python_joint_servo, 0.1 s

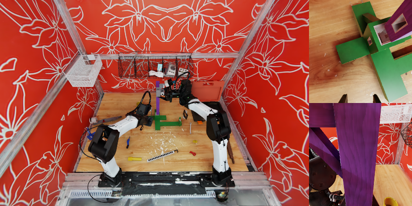R joints 23 123 99 23 -70 1, 446 43 290, -2 100 -1, 100 2 -2, 22. L joints -26 98 62 -22 1 -8, 375 111 75, 47 -26 -85, -34 -94 10, 31. Camera -138 59 881, 65 1 -76, 0 -100 -1
right.servo_j([0.394, 2.146, 1.734, 0.396, -1.218, 0.016])
right.gripper.move(0.022)
left.servo_j([-0.452, 1.712, 1.088, -0.378, 0.020, -0.141])
left.gripper.move(0.031)

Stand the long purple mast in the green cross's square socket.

right.servo_j([0.402, 2.156, 1.720, 0.423, -1.219, -0.010])
right.gripper.move(0.000)
